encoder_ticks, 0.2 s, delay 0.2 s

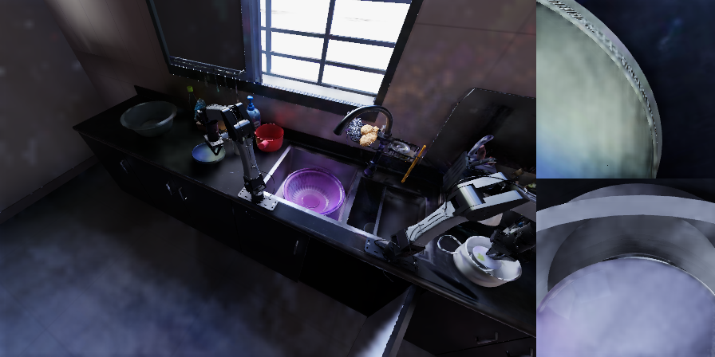R joints -70 103 80 -68 -2 -51, 115 -614 292, 3 3 -100, -33 -94 -4, 20. L joints 70 103 82 -66 -3 96, 111 637 303, -3 8 -100, -45 -89 -6, 35. Camera -573 -56 1068, 61 33 -73, 47 -88 -1
1247,3221,2959,1276,2022,1467,20,2842,3222,2986,1301,2009,3142,35

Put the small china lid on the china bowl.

1239,3209,2958,1284,2017,1472,14,2853,3236,2958,1293,2004,3131,34
